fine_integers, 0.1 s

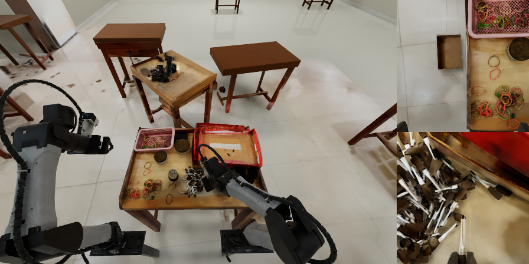R 250 -123 51, 41 21 -88, 45 -89 0, 9. L 282 317 304, 47 -1 -88, 0 -100 1, 93. Camera -81 -69 816, 65 -1 -76, -1 -100 0
24957,-12276,5108,-28633,-6812,-7060,902,28168,31733,30397,30408,-16,7647,9320

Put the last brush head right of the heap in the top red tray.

25153,-12295,5792,-28609,-6658,-7301,346,28172,31731,30410,30405,-16,7655,9320
